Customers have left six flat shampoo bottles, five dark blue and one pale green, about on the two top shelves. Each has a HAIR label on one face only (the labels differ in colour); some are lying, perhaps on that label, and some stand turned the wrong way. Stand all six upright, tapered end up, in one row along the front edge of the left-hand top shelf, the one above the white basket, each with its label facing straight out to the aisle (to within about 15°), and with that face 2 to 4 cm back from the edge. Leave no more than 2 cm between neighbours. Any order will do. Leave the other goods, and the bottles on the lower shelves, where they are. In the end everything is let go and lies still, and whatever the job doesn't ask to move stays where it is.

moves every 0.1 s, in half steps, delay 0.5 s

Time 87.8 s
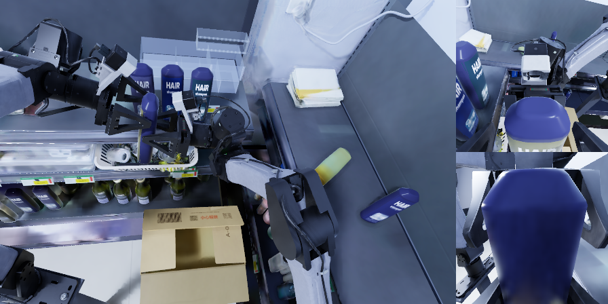C555 R478621344401489490488517598057 L482609347596528506511482402086

hold
hold
hold
hold
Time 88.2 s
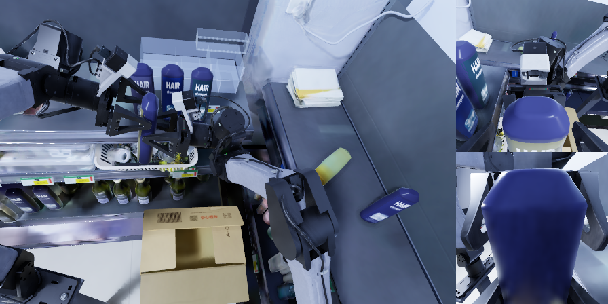C555 R478621344401489490488517598057 L483609347596528506512483402086

hold
L500502498500502500460
L500502498500500500460
L500502498500500500460
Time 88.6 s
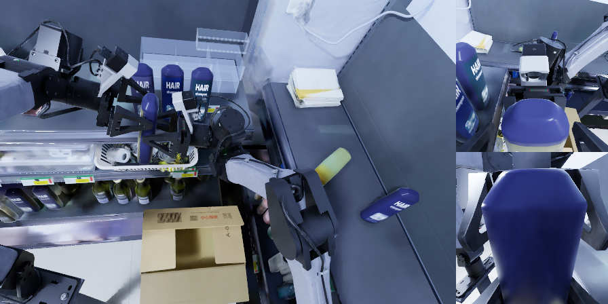C555 R478621344401489490488517598057 L483609347596528507512484402086

L500502500500500500460
L500500500500500502460
L500500500500500502460
hold
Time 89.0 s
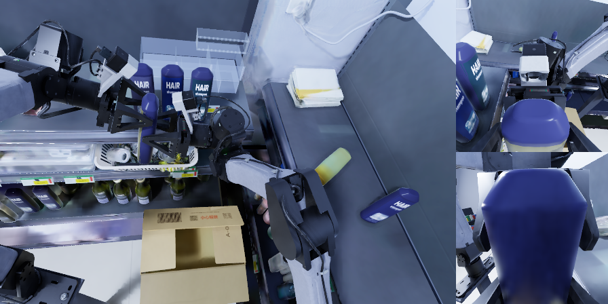C555 R478621344401489490489517598057 L483609347596528507512484402056

hold
R500500500500498500530
R500500500500500500530
R500500500500500500526
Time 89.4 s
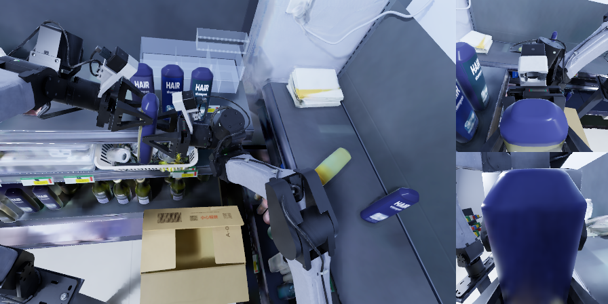C555 R478622344401489490489517598057 L483609347596528507512484402055

R500508502 L502490498501504496490
R498518502 L503486495503506493490
R498522502493498497500 L503484497502506491490
R528524506493498497500 L503484497502506491490
R558528509495498497500 L503484497502506491490
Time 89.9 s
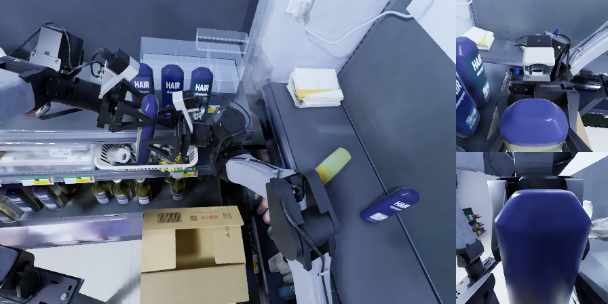C555 R478619344401488490488515598086 L482611347595531509514483402055

R580532508493502495500 L495484503505494497490
R599538512490506494500 L486484511509482502490
R592528506491506496500 L483484516512474506490
R582514502491516498500 L474484520514462509490
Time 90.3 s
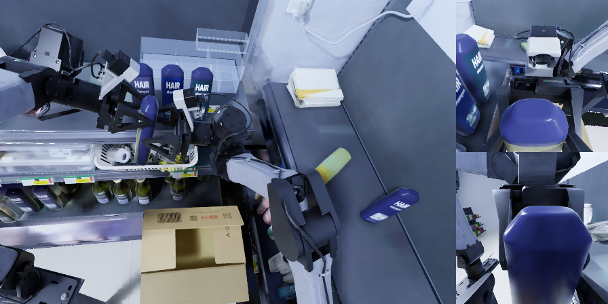C555 R479619343401488490488514598086 L483611347595531508514483402055

R580510498489526498500 L466484530517452511490
R580516500487536497500 L459486538519442510490
R583518512487546495500 L457486547521438510490
R583524520488550492500 L455482553523434509490
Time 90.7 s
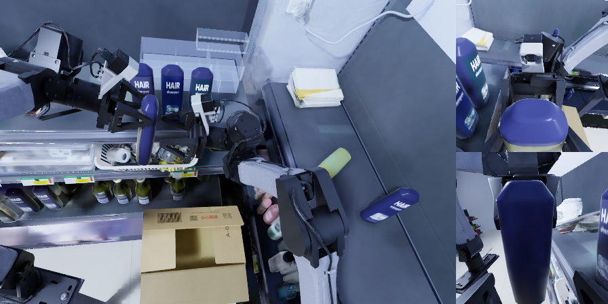C555 R492625348401489497495520598086 L482610346595530510515484403055

R581532522486552491500 L455478555527432508490
R581538522483554489500 L451474556528430506490
R583542522481554488500 L451470556530430503490
R583544520480554486500 L446466558533430501490
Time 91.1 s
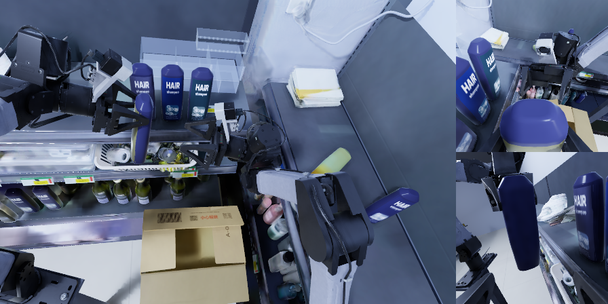C555 R504626347401491512510527596086 L479609346590533528533489406055

R585542520480554486500 L442460561537428500490
R586544517480554484500 L439454557538426497490
R588546515480554484500 L435446558540424495490
R591548514479554482500 L431438557544424494490
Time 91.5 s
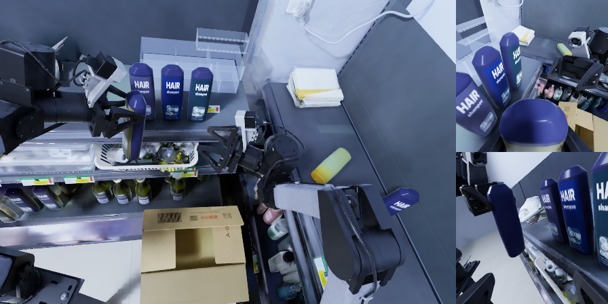C555 R516629348407496538535533588086 L474610349579536550555495416055

R593548511479554482500 L425432556545422492490
R594550509478554483500 L420428553547422491490
R595550505478554483500 L417422550549420489490
R597552502478552485500 L412416547548418487490
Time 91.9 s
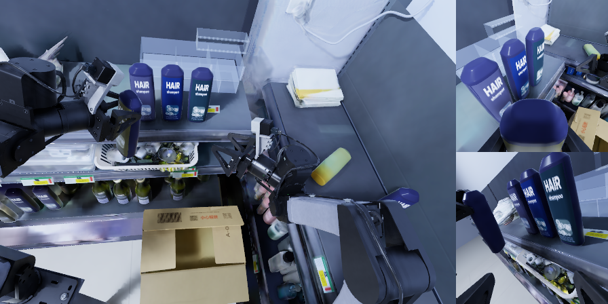C555 R528632351421506561558538572086 L471613351564535568572502431055

R598554500478552483500 L407412544548418487490
R598554498478554483500 L405412542546416485490
R598552496478554483500 L403418543543416484490
R599550494478554485500 L408436556536416479490
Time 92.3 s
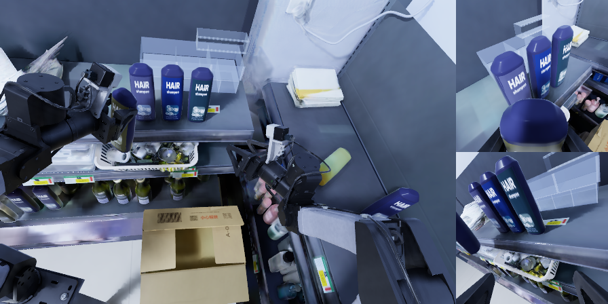C555 R540636352440516579577539551086 L466614355545532583586509450055

R603550493478554485500 L411456568530416477490
R596548490478552486500 L430464580522428472490
R590546488479548488500 L452454587523440468490
R576540484482542492500 L463456580521450468490
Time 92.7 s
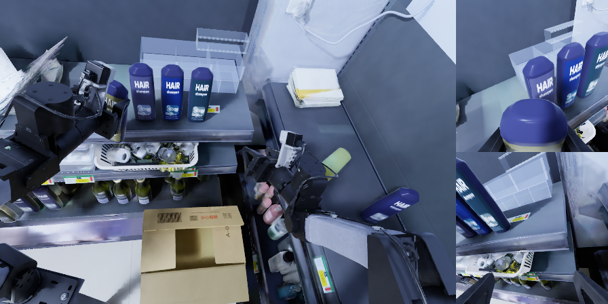C555 R553641353464527589590536525086 L460611359522523595596515474055

R583540485482544492500 L465454553523460474490
R589538484481548490500 L459454528522466481490
R597538484479552490500 L454454515521468485490
R601538485481556488500 L456454512522468487490
